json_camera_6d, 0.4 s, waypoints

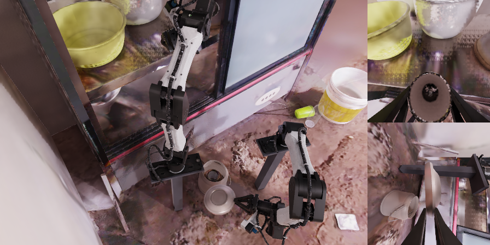R 228 339 1168, -91 -12 39, -23 -64 -73, 15. L -46 -299 968, -53 -15 83, 77 -49 41, 65. Camera 1423, 0 -59 -81
{"right": {"position": [0.228, 0.339, 1.168], "rotation": [-0.341, 0.758, -0.556, -0.230, -0.641, -0.732], "gripper": 0.015}, "left": {"position": [-0.046, -0.299, 0.968], "rotation": [-0.345, -0.861, -0.374, 0.774, -0.486, 0.406], "gripper": 0.065}}

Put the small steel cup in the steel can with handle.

{"right": {"position": [0.228, 0.339, 1.168], "rotation": [-0.341, 0.758, -0.556, -0.231, -0.641, -0.732], "gripper": 0.011}, "left": {"position": [0.022, -0.249, 0.955], "rotation": [-0.267, -0.899, -0.347, 0.945, -0.315, 0.091], "gripper": 0.059}}
